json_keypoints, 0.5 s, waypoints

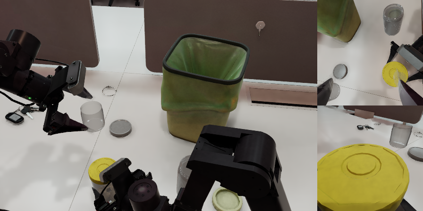R 190 124 60, 61 75 -24, 77 -63 0, 70. L 235 164 260, 27 -68 -68, -96 -17 -21, 87. Camera -249 -62 701, 76 9 -64, 12 -99 0
{"right": {"points": [115.9, 33.4, 88.4, 154.8, 152.1, 59.5, 224.7, 94.9, 59.8]}, "left": {"points": [202.3, 245.8, 341.5, 183.5, 155.3, 248.1, 286.3, 173.5, 270.9]}}

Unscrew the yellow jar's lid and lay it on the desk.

{"right": {"points": [160.5, -16.6, 169.3, 155.9, 103.0, 133.4, 223.0, 88.5, 143.2]}, "left": {"points": [198.5, 221.8, 358.6, 153.6, 143.3, 263.0, 257.9, 128.4, 287.4]}}
